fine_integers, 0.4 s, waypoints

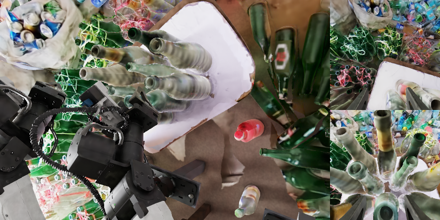R 284 210 253, 58 55 -60, 66 -75 -4, 56. L 255 410 312, 33 62 -71, 88 -48 0, 55. Camera 346 -132 694, -13 49 -86, 16 -85 -50
28373,20955,25283,-23808,-8800,-11652,5622,25498,41000,31239,-22260,-13240,-9128,5462

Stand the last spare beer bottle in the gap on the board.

25807,18422,27283,-24123,-9185,-11068,5632,25460,41067,31241,-22174,-13296,-9225,5586
